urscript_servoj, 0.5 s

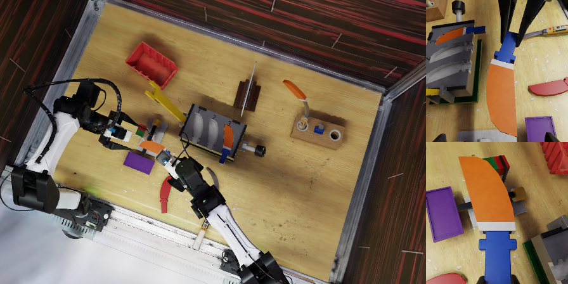R joints 54 84 56 -13 -4 -16, 233 42 169, 38 65 -66, 91 -37 16, 18. L joints 4 86 66 -72 58 104, 258 183 205, 4 -85 -53, -98 5 -17, 71. Camera 69 -144 1469, 20 7 -98, 33 -94 0
servoj([0.9447, 1.4696, 0.9695, -0.2224, -0.0621, -0.2731]) # right
rq_move(206) # right
servoj([0.0732, 1.5066, 1.1569, -1.2603, 1.0129, 1.8186]) # left
rq_move(62) # left

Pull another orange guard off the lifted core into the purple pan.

servoj([0.9442, 1.4696, 0.9669, -0.2123, -0.0647, -0.2734]) # right
rq_move(255) # right
servoj([0.0735, 1.5033, 1.1589, -1.2816, 1.0175, 1.8195]) # left
rq_move(60) # left
